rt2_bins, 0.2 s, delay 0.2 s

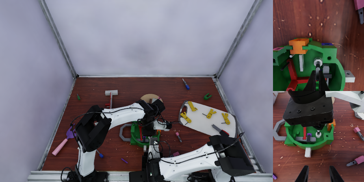R 107 -12 108, 78 0 -62, -1 -100 -1, 33. L 223 -16 71, -1 -21 -98, -100 3 0, 7. Camera -155 47 862, 66 2 -75, 1 -100 -2

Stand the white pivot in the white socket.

0 128 128 128 128 128 128 166 128 129 126 127 128 128 255
